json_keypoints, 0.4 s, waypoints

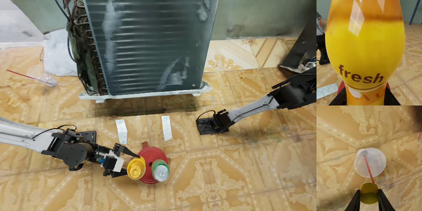R 102 -779 209, 5 -29 -96, -23 -93 27, 28. L -138 66 220, -39 -91 -17, -92 39 2, 52. Camera -82 7 696, 32 -11 -94, -12 -99 7
{"right": {"points": [96.3, -743.7, 323.5, 107.4, -756.3, 202.3, 96.2, -801.2, 215.5]}, "left": {"points": [-92.1, 174.5, 239.6, -171.4, 79.5, 220.3, -105.4, 51.7, 218.9]}}

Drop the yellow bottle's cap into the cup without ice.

{"right": {"points": [96.1, -756.9, 321.6, 108.6, -785.7, 205.3, 102.9, -804.0, 211.0]}, "left": {"points": [-92.2, 174.6, 239.4, -152.7, 71.6, 219.9, -124.0, 59.6, 219.3]}}
